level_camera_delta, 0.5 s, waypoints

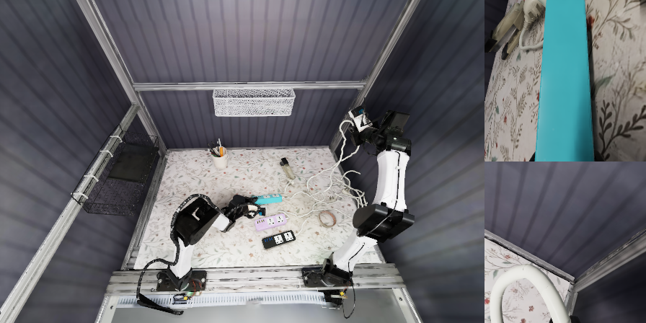R 475 519 602, -11 45 89, 85 -42 31, 7. L 69 879 434, 68 42 60, 8 77 -63, 30. Camera 912, 0 78 63, 100 1 0

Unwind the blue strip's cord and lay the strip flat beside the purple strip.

R487656531445488447493 L499503500499499500470
